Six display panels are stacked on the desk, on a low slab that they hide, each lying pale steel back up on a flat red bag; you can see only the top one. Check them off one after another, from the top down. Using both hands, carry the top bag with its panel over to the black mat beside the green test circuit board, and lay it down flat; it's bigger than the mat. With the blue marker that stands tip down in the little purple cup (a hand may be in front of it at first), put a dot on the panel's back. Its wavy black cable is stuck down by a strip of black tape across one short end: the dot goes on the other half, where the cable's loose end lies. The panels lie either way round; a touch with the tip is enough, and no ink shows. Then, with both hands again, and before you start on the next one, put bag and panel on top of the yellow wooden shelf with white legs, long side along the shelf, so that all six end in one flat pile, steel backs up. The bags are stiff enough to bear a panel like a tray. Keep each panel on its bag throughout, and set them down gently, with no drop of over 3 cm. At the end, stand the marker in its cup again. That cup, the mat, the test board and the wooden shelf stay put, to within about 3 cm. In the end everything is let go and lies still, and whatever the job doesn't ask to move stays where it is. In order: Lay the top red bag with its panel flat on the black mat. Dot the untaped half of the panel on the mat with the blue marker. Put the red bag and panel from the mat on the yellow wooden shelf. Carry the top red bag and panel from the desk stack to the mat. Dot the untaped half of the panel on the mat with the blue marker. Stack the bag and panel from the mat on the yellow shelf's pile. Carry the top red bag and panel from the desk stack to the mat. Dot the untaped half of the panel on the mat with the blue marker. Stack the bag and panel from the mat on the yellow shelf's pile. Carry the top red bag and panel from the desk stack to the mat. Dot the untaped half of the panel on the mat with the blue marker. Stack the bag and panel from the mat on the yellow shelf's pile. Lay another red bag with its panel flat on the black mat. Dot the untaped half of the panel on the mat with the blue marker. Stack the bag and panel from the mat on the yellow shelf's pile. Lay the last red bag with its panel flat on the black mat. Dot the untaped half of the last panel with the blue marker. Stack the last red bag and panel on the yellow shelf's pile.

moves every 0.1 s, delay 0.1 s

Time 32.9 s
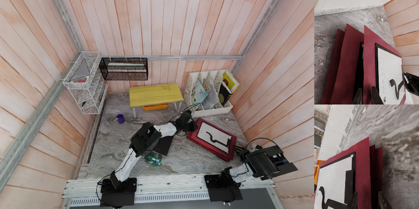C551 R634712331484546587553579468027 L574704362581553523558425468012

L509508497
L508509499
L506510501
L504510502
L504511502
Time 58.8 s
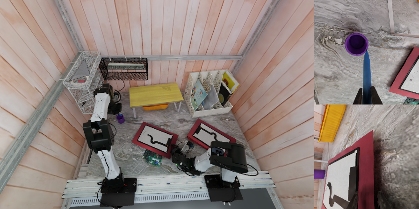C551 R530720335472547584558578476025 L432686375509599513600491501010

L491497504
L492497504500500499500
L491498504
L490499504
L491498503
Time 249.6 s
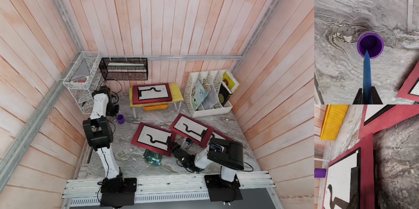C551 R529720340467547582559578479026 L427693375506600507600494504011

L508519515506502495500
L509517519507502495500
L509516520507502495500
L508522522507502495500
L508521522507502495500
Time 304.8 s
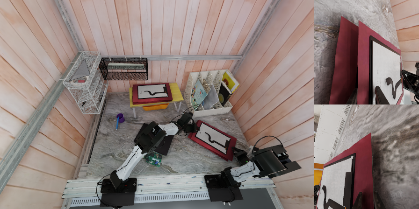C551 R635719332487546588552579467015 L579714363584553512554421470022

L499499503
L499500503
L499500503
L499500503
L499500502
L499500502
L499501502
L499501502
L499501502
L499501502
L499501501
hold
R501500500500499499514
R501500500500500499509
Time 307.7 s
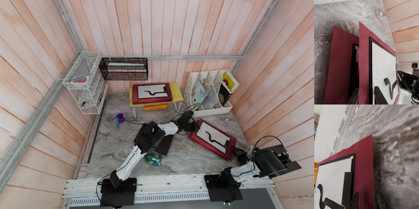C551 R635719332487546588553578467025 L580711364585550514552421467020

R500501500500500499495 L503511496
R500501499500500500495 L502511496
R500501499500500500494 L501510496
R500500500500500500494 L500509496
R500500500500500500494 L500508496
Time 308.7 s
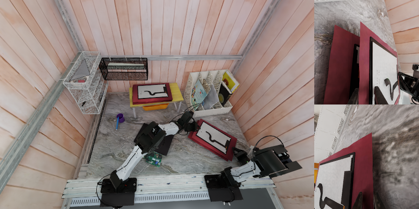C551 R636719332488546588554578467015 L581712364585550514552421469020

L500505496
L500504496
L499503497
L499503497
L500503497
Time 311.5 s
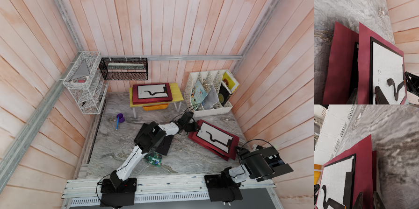C551 R637710331491549587557574464014 L581711364586550513552419472022

R496471501503500505500 L500468502499500495500
R497479501503500505500 L501472502500500495500
R498485501504500504500 L501475502500500496500
R498489501504500504500 L501478502500500496500
R499490502504500504507 L501479502501500497500
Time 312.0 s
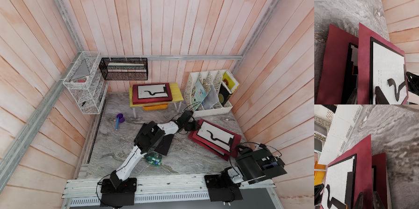C551 R636706331490549586555575463013 L580709364586549511550418473023

R499490502504500503500 L502479502501500496500
R500490502504500502500 L502479502501500496500
R500491502504500502500 L502479502501500496500
R500491502504499501500 L503480503502500496500
R500493502503499500500 L503482503502500496500
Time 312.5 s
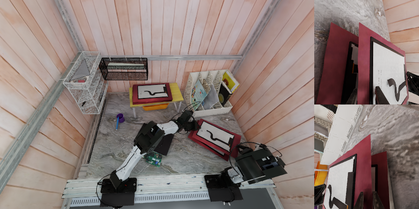C551 R636704331489548587553577464012 L580707364586550511551418473023

R500496502 L503485502501500496500
L503489502501500497500
L503491501501500497500
R500502500500500499507 L503491501501500497500
R500502500 L503492501
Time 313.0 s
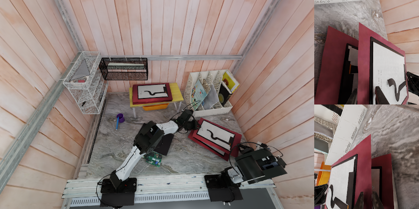C551 R636703331489546588553578466012 L580706364586549512550418473023

R500502500 L503492501
R500503499 L503492500
R500503499 L503493500
R500504499 L502494500
R500504499 L502494500
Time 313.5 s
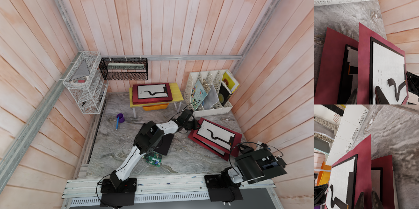C551 R636702332489545589554578467011 L580705364587548512550418472023

R499504499 L502494500
R499504498 L502495500
R499504498 L502495500
R499504498 L502495500
R499504498 L502495500
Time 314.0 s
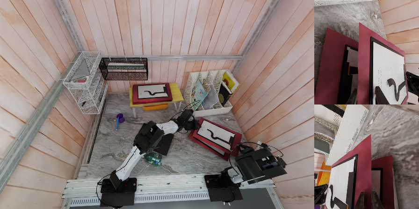C551 R636702332489544589554578468011 L580705364587548512550418473023

R499503499 L502495500
R499503499 L502495500
R499503499 L502495500
R499503499 L502495500
R499503499 L502495500
R499503499 L502495500
R499503499 L502496500
R499503499 L502496500
R499503499 L502496500
R499503499 L502496500
R494500500499501502500 L494490500
R488498501500503504500 L487485501
R479495505499502505500 L476483503501498499500
R475492511498500506500 L470484506500496499500
R476494517498497504500 L467490507500494499500
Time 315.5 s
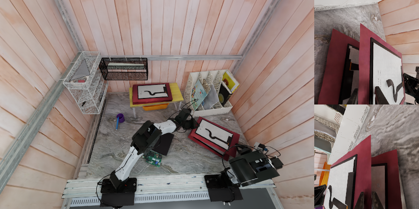C551 R630701333488544589551580468011 L573701365586548515551418475022

R479499520497496504500 L468496507501493499500
R481503523497495502500 L468501507501492499500
R483502526497495501500 L468501508502492499500
R484499529499495499500 L468499510503492499500
R484496531501495498500 L468497510504492498500
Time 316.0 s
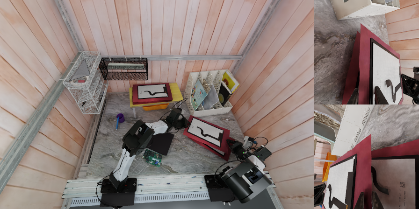C551 R618703340475547585552580471011 L558701366583550524554418484021

R483494532502496497500 L467495510504492498500
R482492533503496496500 L466495509504492498500
R481490534504496495500 L465494509505492498500
R480490534505496495500 L464494509505493497500
R478489535505497495500 L463494509505493497500
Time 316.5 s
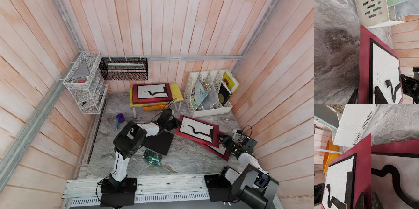C551 R604704349464549579556579476011 L542702367579550534556418491021

R477488535506498495500 L462493509505494497500
R476486534507499495500 L462492508506496497500
R475484533509500495500 L461491507506497497500
R473483531509502494500 L461491505506499497500
R472482530510503494500 L460491504507501497500
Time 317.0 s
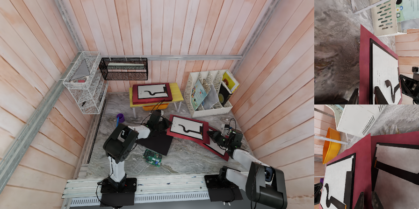C551 R588705356456551574559578481011 L524702368575550543557418497021

R472482526510505495500 L461491502507503498500
R473482523511507496500 L462492500507504498500
R474483520511508496500 L463494499507505498500
R475484517511510497500 L464497497506507498500
R476485514510511498500 L466499496506508498500
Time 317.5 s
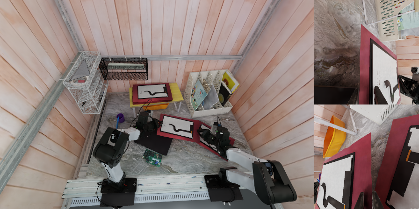C551 R572705357455551573562577484011 L507701367574548546556417496020

R477485511511512498500 L467500494505509498500
R478485509510513499500 L468501492505509499507
R478485507510513500500 L468503491504509500500
R479485505510514500500 L469506489503510500500
R479487504509514501500 L469508488503510500500
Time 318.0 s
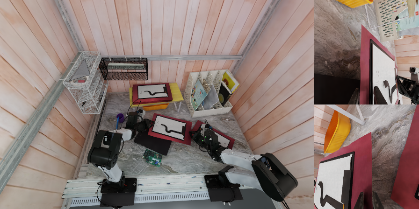C551 R558706353459550576564575485012 L494700367577544546554417489019

R479486503509515502500 L469511486502510501500
R478485502509515503500 L468513485501510501500
R477482502510516504500 L467513485501510502500
R475480503510516505500 L465513486501509502500
R474479502510516506500 L466513488500509502500
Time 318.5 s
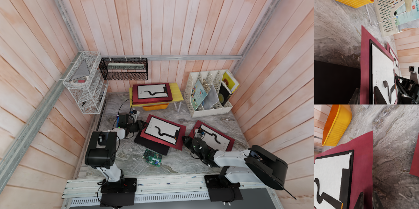C551 R545709344462551577566574483012 L483701364581543541554418480018

R473478502510516507500 L466513489500508502500
R474479502509516507500 L468517488498507502500
R474482501508515507500 L469523486495506502500
R484482506507513507500 L476525487493504501500
R489488508506511505500 L481530486489502501500
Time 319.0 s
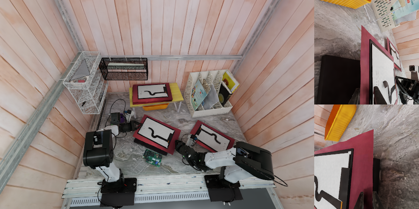C551 R534710338467549580565574482012 L474700362583541537552420471018

R492492509506509504500 L484534487487500500500
R491495510507508504500 L484535487486499500500
R492494510507508504500 L485534487485498499500
R492490511508507504500 L486529488486497499500
R493487513508508505500 L487527490487497499500
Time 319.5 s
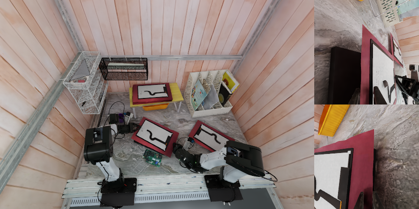C551 R532715336468552579567572480012 L472705361584543533553419474018

R494487514509508506500 L488527491488497499500
R494488514509508506500 L489528491489497499500
R494488515509507507500 L489529491489497499500
R495487514509507507500 L489529491489497499500
R495485514508507507500 L489527490489497499500
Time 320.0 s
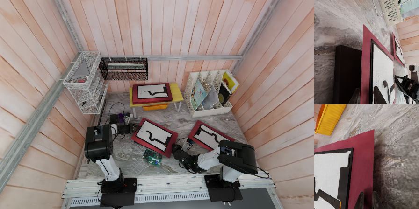C551 R531719336469552580567571480012 L472708361584544533553419474018

R495482513508507508500 L490525489489497499500
R496481513508507507500 L490523489489497499500
R496481513508507507500 L490523489489497499500
R496481513508507507500 L489523489489497499500
R495481513508507508500 L489523489488497499500
R496481513508507507500 L490521489489497500500
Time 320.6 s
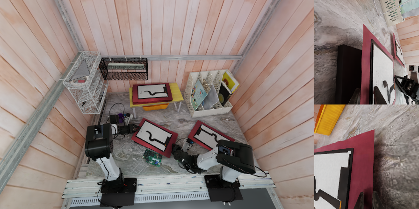C551 R531719336469551580567571480012 L471710361584543533551417476018

R496481513508507507500 L493516490492498501500
R498481512507506507500 L497510493495499502500
R498482511506506506500 L499508494496500502500
R498485509505505506500 L500508495497500503500
R497487507504503505500 L500507496498500503500
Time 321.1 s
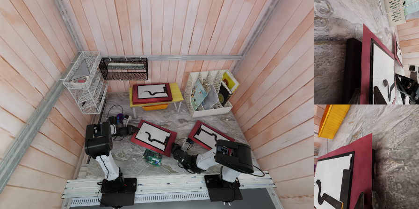C551 R531717338471548583565573481011 L469712360584543533550415482018

R496490504503502505500 L500506497
R495492503501500505500 L500506498
R494494501500499505500 L500504498
R493495501500499504500 L501503499
R493495500500498504507 L501502499
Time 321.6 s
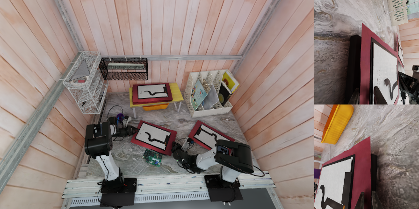C551 R532716339473545585564574481010 L468714359583545532552416484019

R493495500500498504500
R493495500500498504500
R493496499500498504500
R493496499500498503500
R494497499500498503500
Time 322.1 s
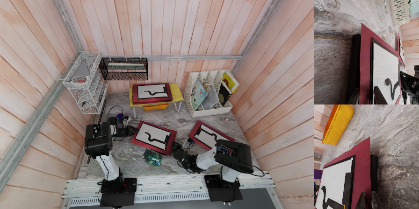C551 R532715340473545585564575481009 L468714359583546533553417484019

R494497499499498503500
R494497499499499503500
R495497499
R495497500 L502499500
R496497500 L502499500
R496497500 L502499500
R496497500
R496498500 L502499499
R496498500 L502499499
R496498500 L502499499
R496498500 L502499499
R496498500 L502499499
R496498500 L502499499
R496498500 L502499499
R496498500 L502499499
R497503500 L502504499
R497507500 L501509499498500499500
R497510500 L501513499
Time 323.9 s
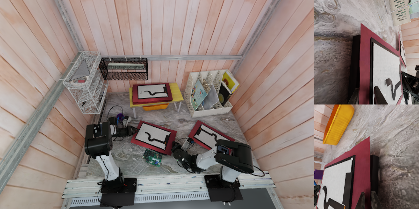C551 R532715340473544585563575481009 L468715359582546533553417482020

R498514500 L501516499
R498511499499500502517 L501512499498500499514
R498507499499500502517 L501508498498500499507
R502509498498500498509 L503501499497500497500
R515523494496500489500 L501499500496499496500
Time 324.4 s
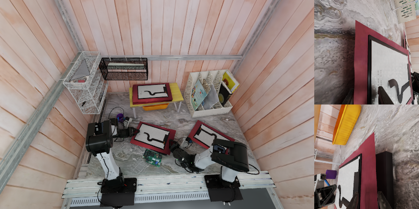C551 R527712341467539586553583483026 L468719359581548533555419481030

R517524494496500488500 L501499500496499496500
R517524494496500488500 L501499500496498496500
R515528495495499488500 L495499502499499496500
R514531495494497489500 L490500504502500497500
R514529496494498490500 L480500506500498498495
R515523498496499491500 L470500509498495501507
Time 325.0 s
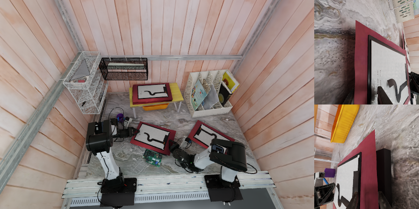C551 R526715340465542584555582482026 L468719359583546531553418479027

R516519499497500491500 L466495506501493506500
R519519499498502489500 L464490503505491510500
R522521499498503487500 L464483502511490515514
R523522499498503486500 L462477502516489518500
R523522499498503486500 L461472505520489519496
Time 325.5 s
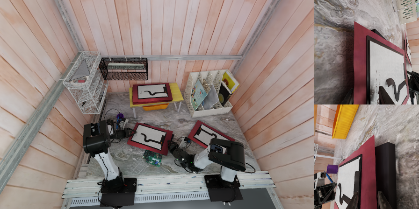C551 R524715340461541583552584483026 L460718356577552536561422482039

R523521499498503487500 L461471508521489518494
R519518499498503489500 L462469509522490517500
R518517499498503489500 L463468509522490517500
R516516498498502490500 L461472509521489518500
R515515498497502490500 L460477509521488518500
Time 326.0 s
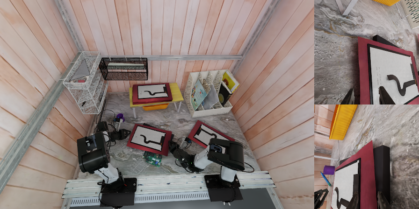C551 R526716340463541583554582483025 L451710354562557554577441475033

R513514498497502492500 L457482512522488518500
R512514498497501492500 L455485514523488519500
R509513497497500493500 L454485517524488519500
R494498498 L455483519525489520500
R492498498499498502500 L456480520525489520500
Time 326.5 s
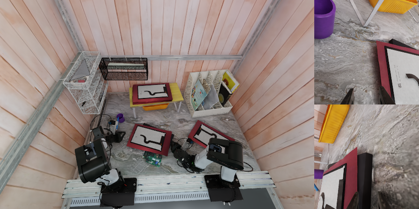C551 R531720341470546584561577480025 L440712354545557569588461475033

R492498498499498502500 L456478520525489519500
R492498498499498502500 L457479518523489518500
R493498497499497502500 L458481517521489517500
R493498498499498503500 L465486517519490515500
R494498498499498503500 L470490517517491513500
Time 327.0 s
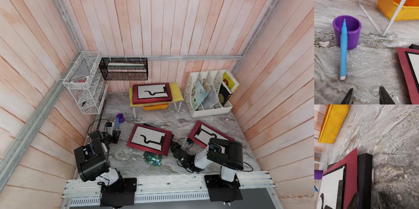C551 R531720341471546584562576480025 L431712357529550581596481477033

R495498499499498503500 L475488514514492510500
R495498499499498503500 L478486515514493508500
R495498499 L480484515513494507500
R495498499 L483488513512494506500
R496498499 L484488511510494505500
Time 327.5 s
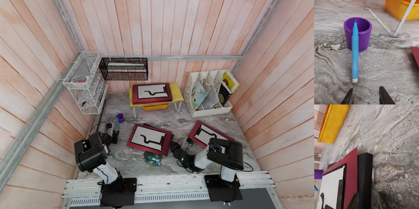C551 R531720341470546584562576480025 L428716359523547585597490480033

R497498500 L486487512511495505500
R498499500 L487487513512496505500
L488488513512496505500
L488486511511496504500
L487481510510496503500
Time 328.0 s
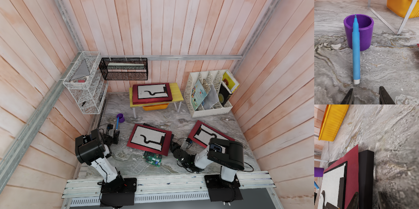C551 R530720340469547583561577480025 L428719360521545587598495479033

L486479509509495502500
L487481508508495501500
L487483507507496501500
L488483507507496501500
L490485506506497501500
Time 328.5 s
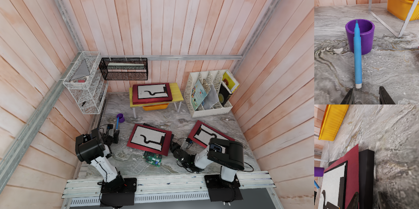C551 R530720340468547583561577480025 L427717361520541589598497480033

L491488505505497501500
L493491503504498501500
L495493502
L497496501
L499497501
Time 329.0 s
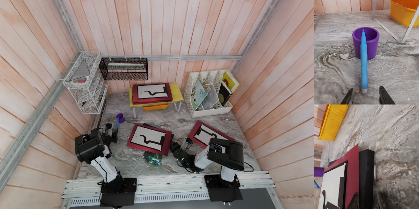C551 R530720340468547582561577480025 L425715362517538591598498482033

L500498501
hold
hold
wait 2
L499506508499498499500
L498512515498496499500
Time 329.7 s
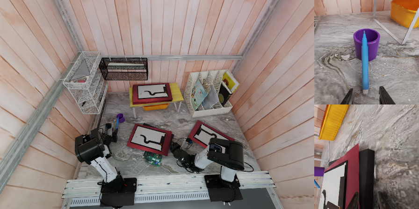C551 R530720340468547582561577480025 L425714363517537591598499483033

L500515520498496499500
L504519520498498499500
L505516517
L505513516500500500500
L504510510
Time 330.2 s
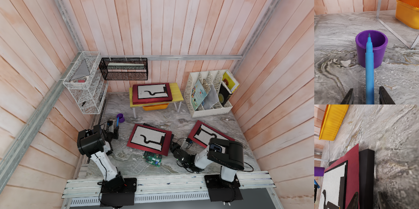C551 R530720340468547582561577480025 L425717371515537592599499484033

L503508504
L503508500
L503508499
L503509499
L504509499
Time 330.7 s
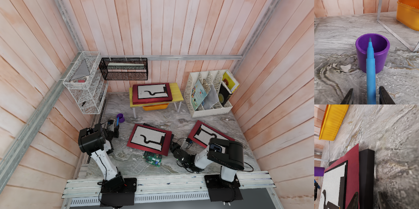C551 R530720340468547582561577480025 L425717372515536592599500484033

L503509498497500499492
L502505499498500499492
L500503499499500499484
L500503499499500499484
L501502499499500500487
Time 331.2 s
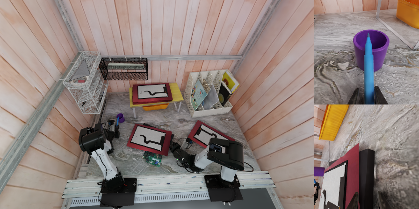C551 R530720340468547582561577480025 L426719372515538591599499484012

L500501500500500500491
L500500500500500500492
L500500500500500500495
L500500500500500500495
L500490496
L500479492501501501491
L499473488500500502491
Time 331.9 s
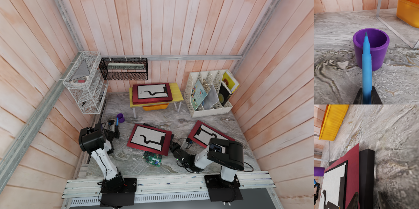C551 R530720340468547582561577480025 L426718371515538591599498484010

L499470486498499503491
L502484485493498503491
L506497484489498503491
L510509484485498502491
L514513484483499502491
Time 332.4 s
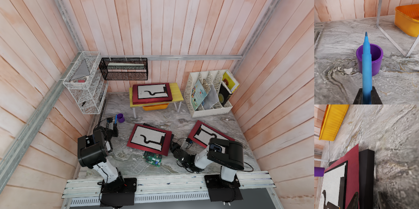C551 R530720340468546583561577480025 L427709369512542590599501486010

L515511484482499503491
L513508485483498503491
L512506486483498504491
L511505487484498504491
L512504487483498504491
